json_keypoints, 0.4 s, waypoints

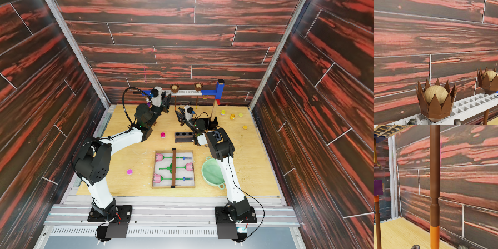R 554 -6 174, 64 71 30, 74 -67 0, 30. L 504 47 345, 85 -47 24, -48 -88 0, 29. Camera -112 -47 859, 63 -2 -78, 0 -100 2
{"right": {"points": [477.7, -90.9, 137.1, 535.6, 10.9, 173.5, 572.9, -22.7, 173.6]}, "left": {"points": [402.2, 102.7, 316.1, 492.4, 25.1, 345.2, 516.1, 68.2, 345.2]}}

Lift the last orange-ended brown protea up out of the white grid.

{"right": {"points": [487.3, -75.6, 141.8, 545.9, 26.1, 177.4, 583.1, -8.0, 177.7]}, "left": {"points": [402.1, 102.6, 316.4, 492.1, 24.6, 345.3, 516.1, 68.3, 345.3]}}
